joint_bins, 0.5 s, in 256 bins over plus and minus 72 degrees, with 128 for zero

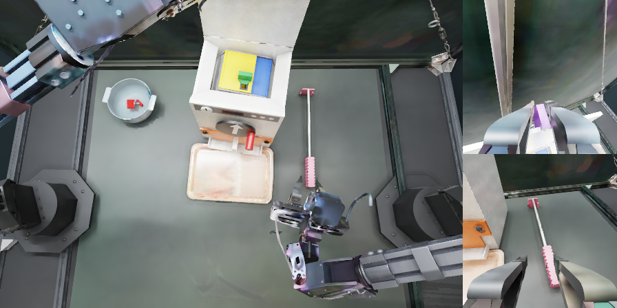R joints 20 17 27 -51 95 144, 66 -164 107, 86 -19 -47, -21 -98 0, 31. L joints 26 17 -34 35 56 -51, 353 -26 398, 73 -47 -51, -41 -88 22, 13. Camera -5 0 703, 22 2 -98, 1 -100 -1

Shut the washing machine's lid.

128 128 127 128 128 128 148 106 121 149 168 142 95 21
